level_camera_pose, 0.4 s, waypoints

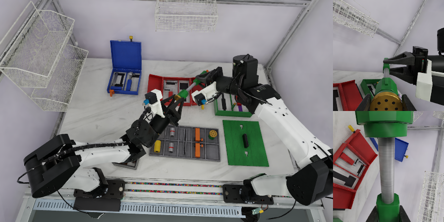R 139 560 473, -67 46 58, -35 -89 30, 22. L 53 560 382, 59 -21 78, 65 -46 -61, 35. Camera 853, 2 86 51, 100 -2 0
R535640368433546558465411530022 L513640346559479578565454439035

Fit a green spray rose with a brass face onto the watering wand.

R534639368432546557466411530000 L511638342556479580567454442000
